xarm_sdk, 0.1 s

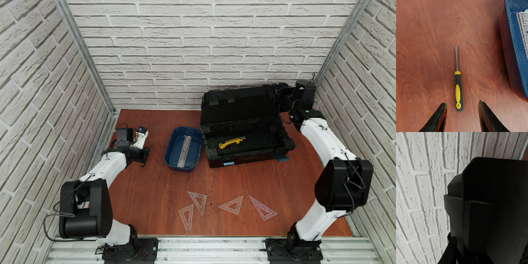R 551 -294 311, 94 8 -34, -33 -5 -94, 17. L 375 309 104, 57 -9 -81, -25 -96 -7, 41. Camera -118 53 878, 62 0 -78, 0 -100 0
right.set_servo_cartesian([551.2, -294.0, 311.3, -109.7, -1.3, -84.5])
right.set_gripper_position(160)
left.set_servo_cartesian([375.4, 308.9, 104.5, -175.0, -35.2, -17.6])
left.set_gripper_position(395)

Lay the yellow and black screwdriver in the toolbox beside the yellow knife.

right.set_servo_cartesian([551.2, -294.0, 311.3, -109.5, -1.2, -84.6])
right.set_gripper_position(110)
left.set_servo_cartesian([374.6, 316.4, 79.3, -176.6, -34.1, -15.3])
left.set_gripper_position(386)
